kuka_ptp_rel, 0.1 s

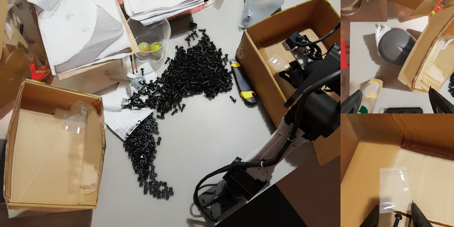R joints -76 113 70 -41 -37 -80, 187 -558 37, 62 7 -79, 11 -99 0, 42. L joints 13 77 97 -86 7 12, 269 274 304, 43 -2 -90, -1 -100 2, 92. Camera -14 -18 932, 29 -19 -94, -55 -84 0

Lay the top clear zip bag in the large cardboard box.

R: PTP_REL {A1 -0.02, A2 0.02, A3 0.09, A4 -0.12, A5 0.06, A6 -0.03}
R: GRIP(38.0)
L: GRIP(91.8)
